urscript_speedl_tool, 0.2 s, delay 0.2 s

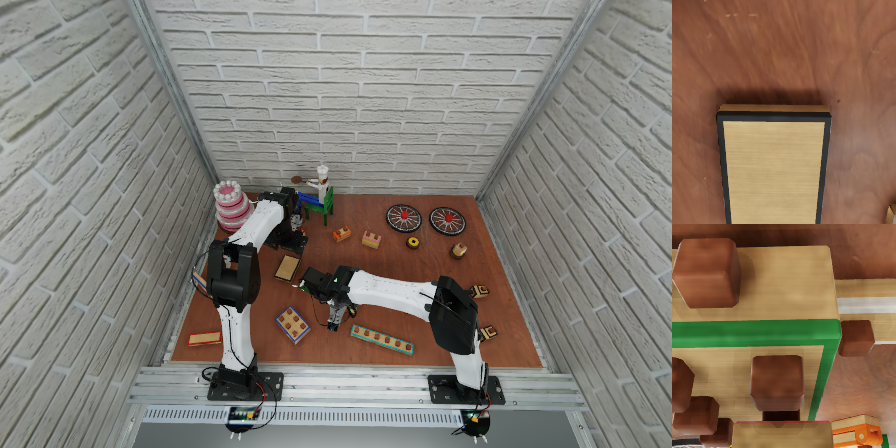R 42 805 377, 16 84 52, -95 0 30, 30. L -151 795 507, 1 100 1, 96 0 -30, 85. Camera 889, 1 79 62, 100 -1 0

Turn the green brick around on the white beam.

speedl(in_tool([-0.004, 0.003, 0.000, 0.01, -0.02, 0.02]), a=5) # right
rq_move(255) # right
speedl(in_tool([0.000, 0.000, 0.000, 0.00, 0.00, 0.00]), a=5) # left
rq_move(19) # left
